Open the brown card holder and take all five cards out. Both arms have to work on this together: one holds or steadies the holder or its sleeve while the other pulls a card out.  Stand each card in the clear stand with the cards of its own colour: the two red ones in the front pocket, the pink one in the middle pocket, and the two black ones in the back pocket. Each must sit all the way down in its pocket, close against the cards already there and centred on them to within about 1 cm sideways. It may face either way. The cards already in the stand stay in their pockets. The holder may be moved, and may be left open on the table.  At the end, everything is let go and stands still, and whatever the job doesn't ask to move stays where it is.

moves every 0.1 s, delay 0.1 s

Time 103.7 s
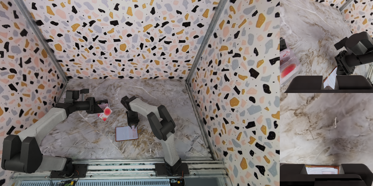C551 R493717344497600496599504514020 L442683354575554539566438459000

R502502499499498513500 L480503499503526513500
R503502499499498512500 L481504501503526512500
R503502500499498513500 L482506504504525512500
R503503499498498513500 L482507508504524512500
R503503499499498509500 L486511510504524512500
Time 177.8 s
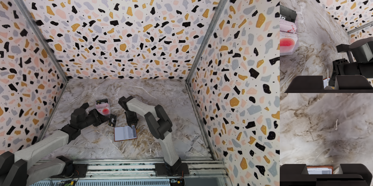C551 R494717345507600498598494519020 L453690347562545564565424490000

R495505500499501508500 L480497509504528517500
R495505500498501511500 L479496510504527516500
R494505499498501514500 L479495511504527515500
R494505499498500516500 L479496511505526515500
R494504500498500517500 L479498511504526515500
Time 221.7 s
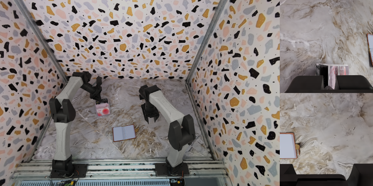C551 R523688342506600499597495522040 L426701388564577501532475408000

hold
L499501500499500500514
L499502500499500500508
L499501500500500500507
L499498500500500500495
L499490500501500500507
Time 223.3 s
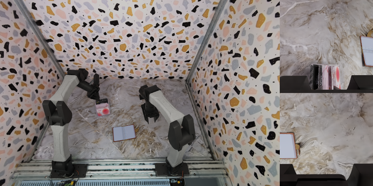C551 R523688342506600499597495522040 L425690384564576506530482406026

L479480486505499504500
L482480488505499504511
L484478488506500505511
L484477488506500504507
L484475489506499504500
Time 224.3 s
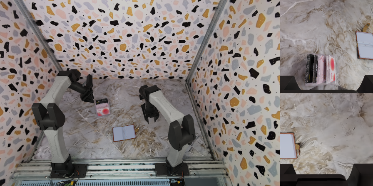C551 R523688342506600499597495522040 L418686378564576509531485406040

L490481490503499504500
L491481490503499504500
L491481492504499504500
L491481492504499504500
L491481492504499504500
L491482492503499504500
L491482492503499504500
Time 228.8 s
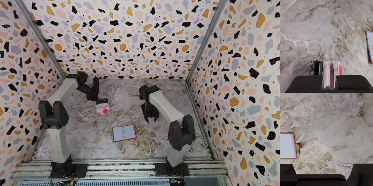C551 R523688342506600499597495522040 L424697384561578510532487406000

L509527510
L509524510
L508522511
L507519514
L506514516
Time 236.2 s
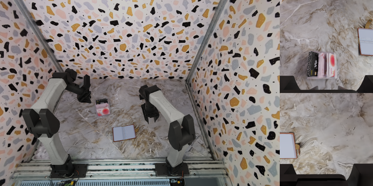C551 R523688342506600499597495522040 L415681375559578518532497405040

hold
hold
hold
hold
hold
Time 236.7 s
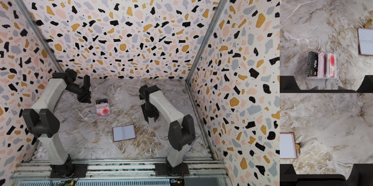C551 R523688342506600499597495522040 L415681375559579518532497405040

hold
hold
hold
hold
hold
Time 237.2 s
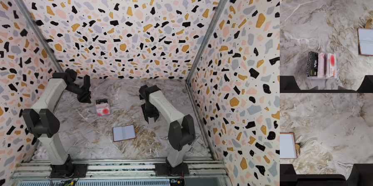C551 R523688342506600499597495522040 L415681375559579518532497405040

hold
hold
hold
hold
hold
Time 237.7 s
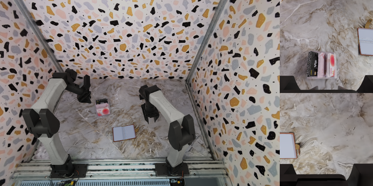C551 R523688342506600499597495522040 L415681375559579518532497405040

done
